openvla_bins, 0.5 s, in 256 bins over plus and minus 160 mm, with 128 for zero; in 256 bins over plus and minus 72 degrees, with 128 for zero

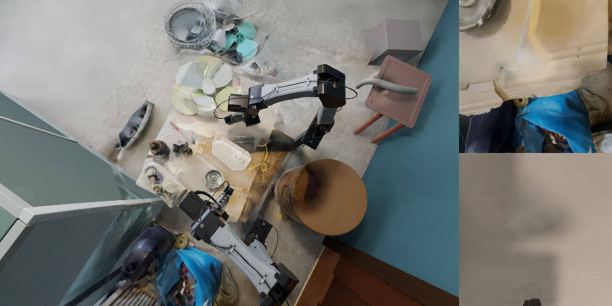R 87 -158 980, -3 16 99, -28 -95 14, 1. L -59 230 793, 1 18 98, 83 54 -10, 16. Camera 974, 0 -17 -99

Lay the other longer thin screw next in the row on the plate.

104 156 95 119 136 184 0 128 128 128 128 128 128 44
